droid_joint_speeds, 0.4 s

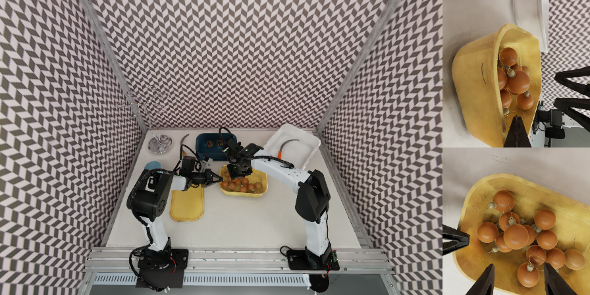R joints 44 117 104 -62 7 25, 340 -4 120, 25 8 -96, 31 -95 0, 47. L joints -13 106 45 20 61 -40, 336 75 76, 15 -93 -33, -15 -35 93, 0. Camera -111 64 882, 63 1 -78, 1 -100 0

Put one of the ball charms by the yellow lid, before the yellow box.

[-0.01, 0.00, -0.01, 0.02, -0.02, -0.01, 0.52, 0.00, 0.00, -0.01, 0.02, 0.00, -0.02, 1.00]
